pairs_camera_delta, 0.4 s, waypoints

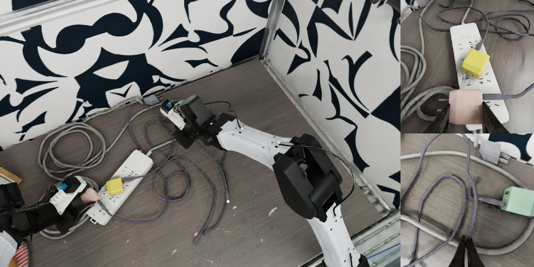R -71 -9 846, -50 2 86, 60 -71 37, 4. L -314 181 707, 52 -15 84, 70 64 -32, 42. Camera 776, -1 -47 -88

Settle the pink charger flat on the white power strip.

R: position x=+0 y=+0 z=+0 rotation rx=-0.1 ry=+0.0 rz=+0.0 grip=-4 | L: position x=+1 y=+0 z=+4 rotation rx=-0.4 ry=+0.6 rz=+0.1 grip=-42
